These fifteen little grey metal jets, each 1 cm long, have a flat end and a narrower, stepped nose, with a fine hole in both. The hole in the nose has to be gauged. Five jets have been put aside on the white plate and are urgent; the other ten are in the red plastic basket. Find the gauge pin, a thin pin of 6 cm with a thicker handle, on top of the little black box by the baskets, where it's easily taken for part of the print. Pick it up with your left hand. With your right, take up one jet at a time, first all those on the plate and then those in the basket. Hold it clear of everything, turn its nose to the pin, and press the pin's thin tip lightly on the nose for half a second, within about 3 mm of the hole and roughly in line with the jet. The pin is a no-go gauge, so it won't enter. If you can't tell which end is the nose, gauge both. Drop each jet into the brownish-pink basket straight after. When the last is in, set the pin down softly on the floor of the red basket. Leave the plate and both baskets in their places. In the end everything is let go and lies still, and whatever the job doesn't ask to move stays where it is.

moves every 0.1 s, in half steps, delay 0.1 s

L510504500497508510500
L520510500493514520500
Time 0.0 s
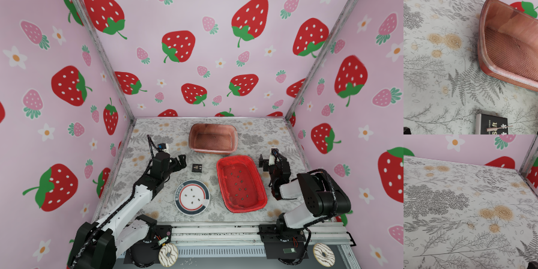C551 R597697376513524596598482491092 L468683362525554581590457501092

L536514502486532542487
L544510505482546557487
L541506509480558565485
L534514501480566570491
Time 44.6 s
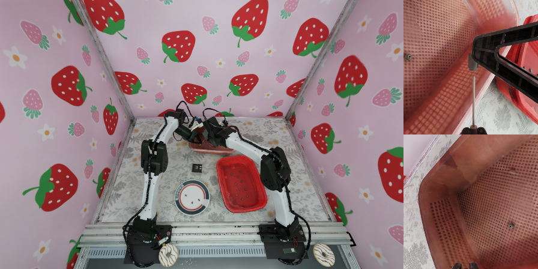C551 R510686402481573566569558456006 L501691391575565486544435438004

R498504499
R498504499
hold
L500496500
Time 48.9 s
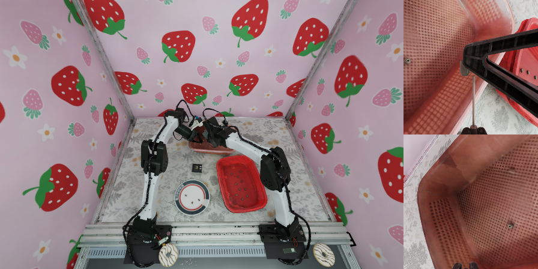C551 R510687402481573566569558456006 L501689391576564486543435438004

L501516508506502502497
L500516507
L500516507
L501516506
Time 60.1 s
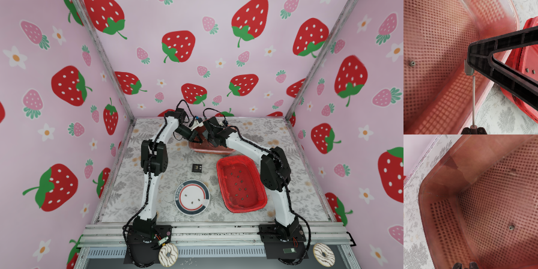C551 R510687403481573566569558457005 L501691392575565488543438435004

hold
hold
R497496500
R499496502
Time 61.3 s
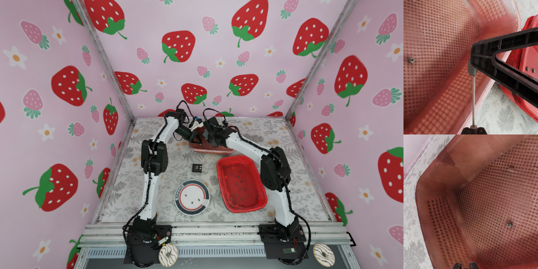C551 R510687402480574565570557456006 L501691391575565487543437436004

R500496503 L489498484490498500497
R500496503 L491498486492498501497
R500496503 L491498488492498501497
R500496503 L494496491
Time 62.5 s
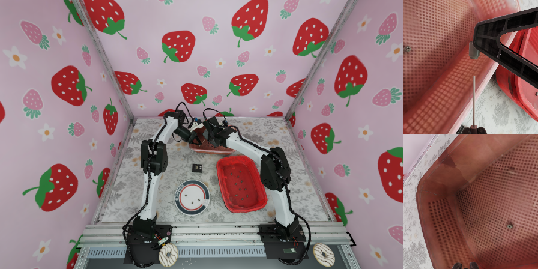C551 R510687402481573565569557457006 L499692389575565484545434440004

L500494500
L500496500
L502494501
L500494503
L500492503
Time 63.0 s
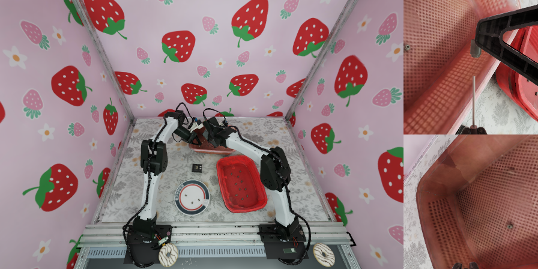C551 R510687402481573565569557457006 L499692389575565484545433441004

L500492503
L500494503
L500494503
L500494503
L500494503
L500494503
L500496503
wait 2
L504496505504500498497
L508496509507502498497
L510498510508502496497
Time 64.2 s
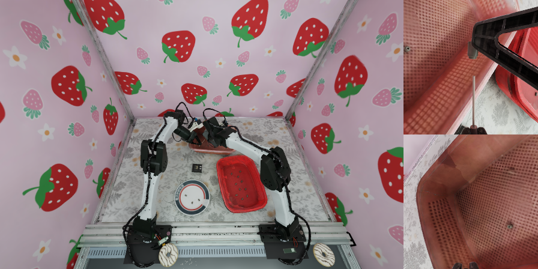C551 R510687402481573565569557457006 L499692389575564484545434440004

L510498510510502497497
L511502506507502498497
L508502503
L507504498
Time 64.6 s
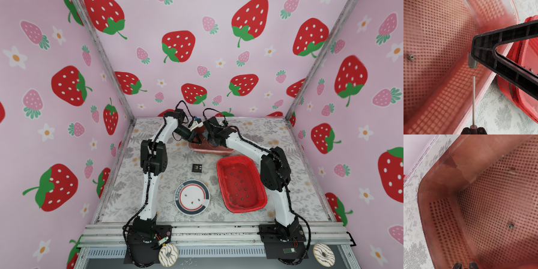C551 R510687402481573566569558457006 L500691391576564487544436437004

L505506496
L506506495
L504508495
L504508495
L500506497
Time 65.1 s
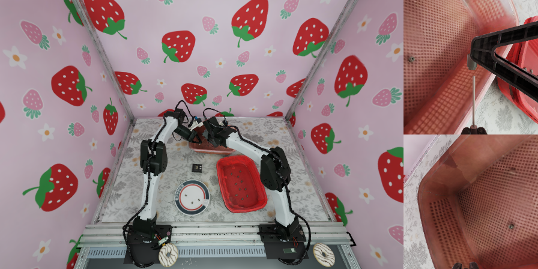C551 R510687402481573566569558457006 L500691391576564487544436437004

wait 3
L503504500500500503497
L504506501502502504497
L506504502505502504497
L506504505506502502497
L508504509508502503497
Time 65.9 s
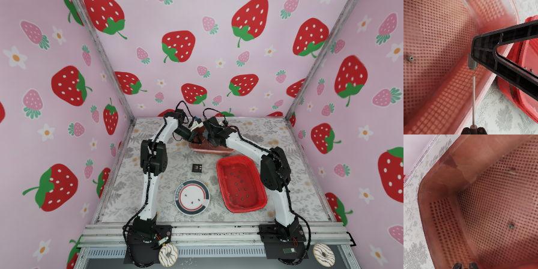C551 R510687402481573566569558457005 L500691391576564487543436437004

L507504510509502502497
L506504509508502503497
L504504508506500505497
L502504507505500504497
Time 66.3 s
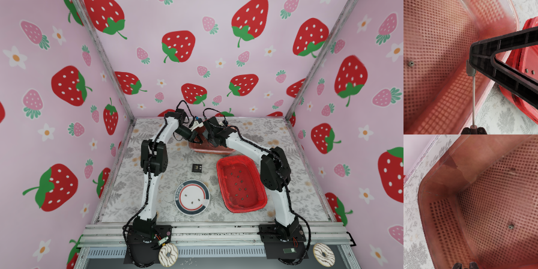C551 R510687403481573566569558457005 L501691391576564488543437435004

L502504507505500504497
L502504507505500504497
L502504507505500504497
L501504506
L501504506
L501504506
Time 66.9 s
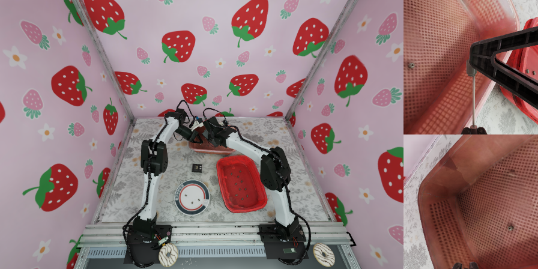C551 R511686403481573566569557457005 L502691392576564488543438434004

L499502504
R497502498
R497502498
R497502498
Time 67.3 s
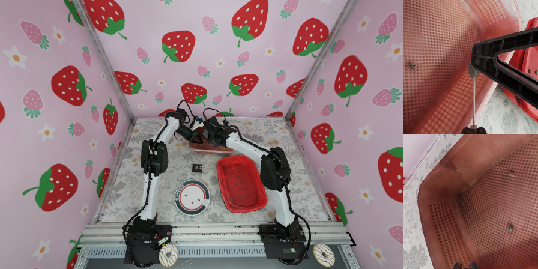C551 R511686403482573566569557456005 L502692392575565489543439434004

R497502498
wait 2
L494498495494498501497
L488498489487498500497
L485498486484496501497
L485496484483496499497
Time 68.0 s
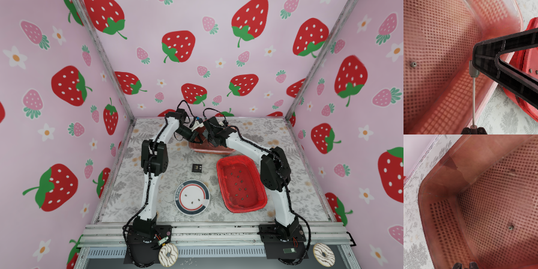C551 R510686403481573566569558457005 L501692392575566488544438435004

L489498484486498499497
L488496486487498498497
R504502501 L490496487488498499497
R506500502 L490496490488498499497
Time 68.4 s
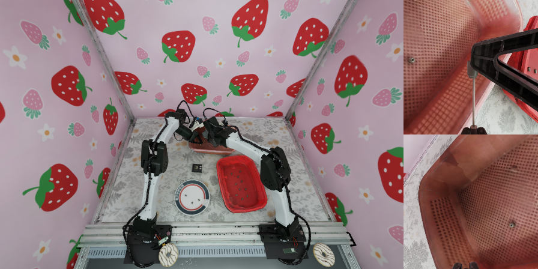C551 R510687402479573565569558457005 L501692391574566487545437436004

R506500502 L490496490488498499497
R504500501 L490496490488500499497
R504500501 L491500488490500497497
R504500501 L494506491491500498496
R506502502 L499514492492500497497
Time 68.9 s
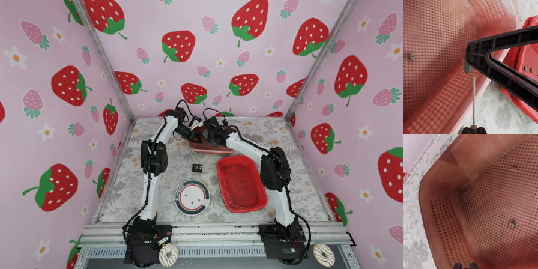C551 R510687402479573565569558457005 L500690391574566487546436438004

R506500502 L503512492494502498497
R506500502 L504514495
R504500501 L502512497
R504500501 L503512500
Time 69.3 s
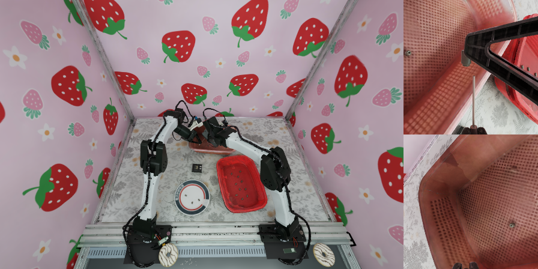C551 R510687402480573565569558457005 L500689390575565486545435439004

L502512501
L502512501
L502508501
hold
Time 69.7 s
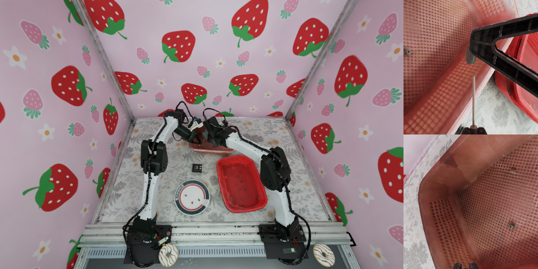C551 R510686402480573566569558457005 L500691390575565485545434440004

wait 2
L503496502503500500497
L505494504504500498497
L506494505
L505494506505500496497
L505494506
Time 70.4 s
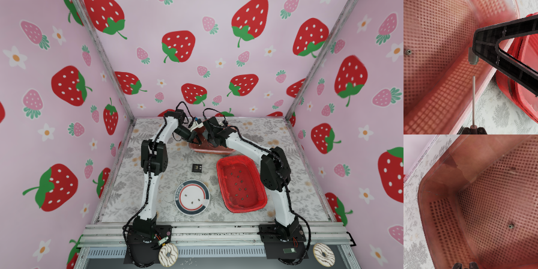C551 R510687402480573566569558457005 L500691390575564485544434439004

L504496505
L505496504
L503496502
L503496502
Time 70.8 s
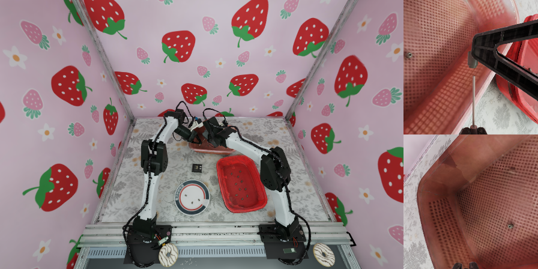C551 R510687402481573566569557457005 L500691390575564485544434439004

hold
hold
hold
hold
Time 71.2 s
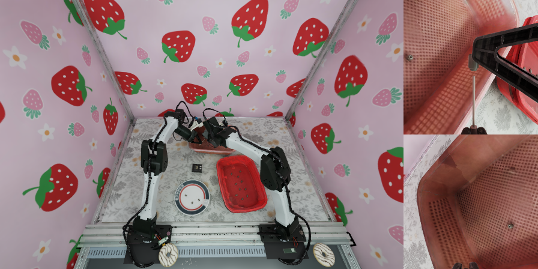C551 R510687402481573566569557457005 L500691391576564486544434438004

L498496499
L498496499
L500494500
L502494501
L502494501504500501497
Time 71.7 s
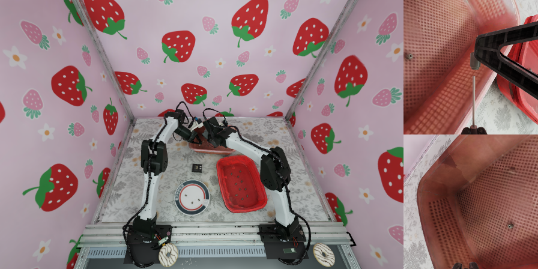C551 R510687402481573566569557457005 L500692391576564486544434439004

L502494504
L502494507507502500497
L504494508507502500497
L507492510510502500497
L506492509510502500497
L506492509509502502497
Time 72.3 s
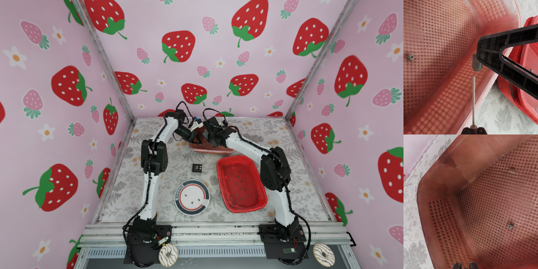C551 R510687402481573566569557457005 L500692391576564486544434438004

L505494506507502500497
L505494504506502502497
L505494504506502502497
L505494504506502502497
L504494505506502502497
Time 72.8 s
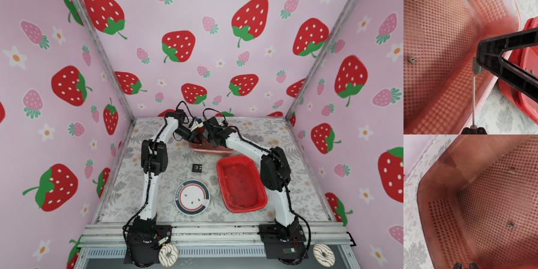C551 R510687402481573566569557457005 L501692391576564486543435438004

L501494506
L499496504
hold
hold
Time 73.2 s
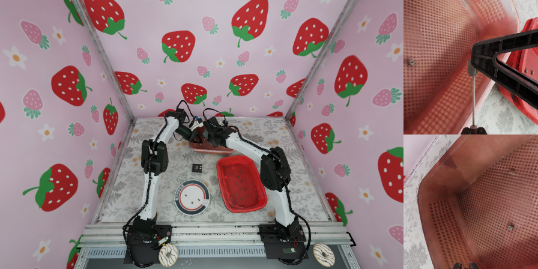C551 R510687403481573566569558457005 L501691392576564487543436437004

hold
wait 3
L500500503
L502500504503500500497
L502500504
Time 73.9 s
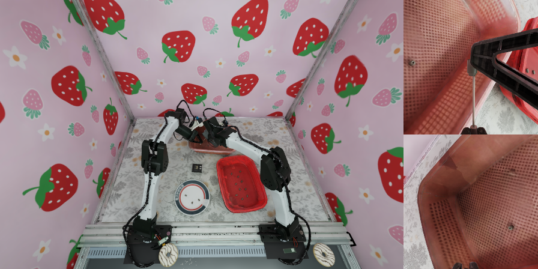C551 R510687403481573566569558457005 L501691392575565487544437436004

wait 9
R497502498
R497502498
hold
hold
hold
hold
hold
R500500500 L492502491501498496497
L483502479502496494497
R504498505502502501500 L479496471503496490497
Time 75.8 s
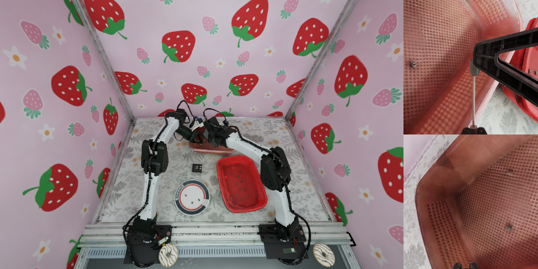C551 R511687402481573565569557456005 L501693391575565488543438435004

R509494512504504501500 L479482469505494486497
R520490513506508499517 L480474480506494485497
R526486512506508499517 L482476484504494488497
R539476505507510500510 L489480492500496490497
